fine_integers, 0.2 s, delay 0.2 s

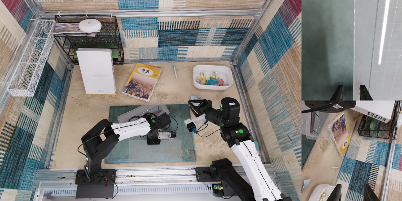R 270 -170 265, 65 64 -40, 29 28 91, 29. L 185 -3 20, -1 -12 -99, -100 0 1, 22. Camera -87 11 997, 47 1 -88, -2 -100 -2
27010,-17016,26507,9024,21509,14035,2895,18504,-270,1978,21534,-21610,1190,2202

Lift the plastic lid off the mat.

26998,-17018,26484,9043,21530,14025,2972,18530,-267,2451,21523,-21653,1158,1864
